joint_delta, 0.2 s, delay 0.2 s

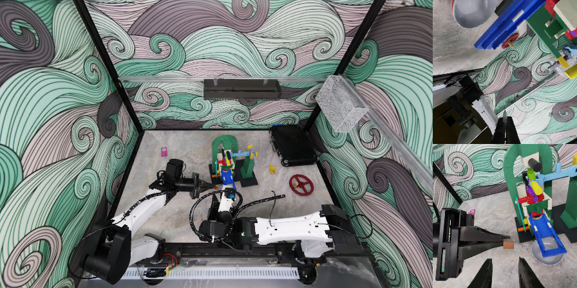R joints 88 92 65 -24 68 68, 170 50 219, 94 20 -28, 11 -95 -30, 29. L joints -19 70 37 -6 58 -103, 230 74 179, 11 -94 -34, 77 -14 63, 4. Camera -126 57 887, 64 0 -76, 0 -100 0

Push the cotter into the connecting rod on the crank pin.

R500500500498500500501 L505489495522517491496
